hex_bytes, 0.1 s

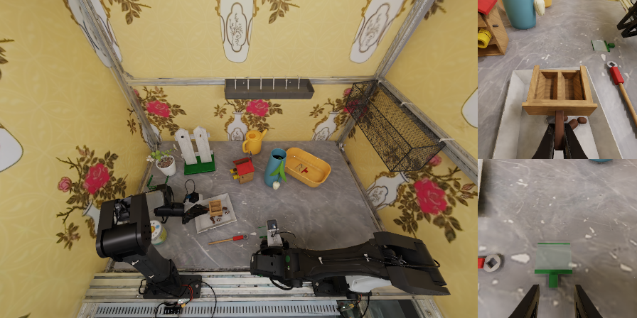R 117 750 208, -9 71 70, 99 -2 14, 33. L -157 739 325, 88 45 16, 19 -3 -98, 8. Camera 802, -1 77 64, 100 1 0

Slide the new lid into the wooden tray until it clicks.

7DB8068388008008009EB800800800800800800FFF
